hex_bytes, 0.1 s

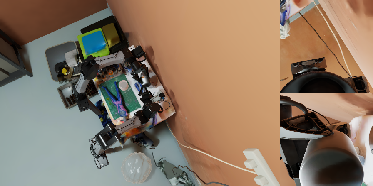R 43 1252 371, -11 20 97, 40 91 -14, 92. L 35 1263 440, 54 38 -75, 79 -53 30, 64. Camera 1450, 0 96 27, 100 0 0

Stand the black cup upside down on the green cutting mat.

8057FE8568008008000008008008008008008005DE
